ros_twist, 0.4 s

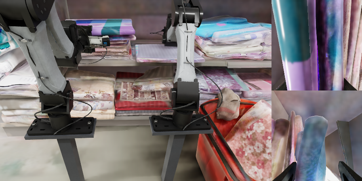R 572 -386 112, 62 -78 10, 4 16 99, 75. L 369 139 115, 96 -27 9, 8 -5 -100, 65. Camera -415 3 319, 84 -8 -54, -8 -100 3

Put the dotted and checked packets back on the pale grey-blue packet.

right_twist: {linear: {x: 0.001, y: 0.004, z: 0.000}, angular: {x: -0.01, y: 0.00, z: 0.01}}
right_gripper: {position: 0.070}
left_twist: {linear: {x: 0.000, y: 0.000, z: 0.000}, angular: {x: 0.00, y: 0.00, z: 0.00}}
left_gripper: {position: 0.064}
